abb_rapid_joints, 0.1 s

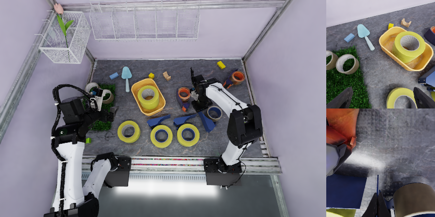R joints 20 111 83 -68 0 -5, 311 -192 59, -10 -4 -99, 41 -91 0, 3. L joints 12 50 53 -48 23 21, 266 288 233, 71 -25 -65, -33 -95 0, 91. Camera 0 0 851, 38 3 -93, 2 -100 -3
T_ROB_R: MoveAbsJ [19.9,110.6,82.5,-68.3,0.5,-5.1], vmax, fine, tool0;
T_ROB_R: g_MoveTo 2.7;
T_ROB_L: MoveAbsJ [11.6,50.3,53.5,-47.8,22.5,20.7], vmax, fine, tool0;
T_ROB_L: g_MoveTo 90.7;

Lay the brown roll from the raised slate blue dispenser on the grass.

T_ROB_R: MoveAbsJ [20.3,108.1,89.1,-76.8,0.9,-1.5], vmax, fine, tool0;
T_ROB_R: g_MoveTo 0.0;
T_ROB_L: g_MoveTo 91.5;
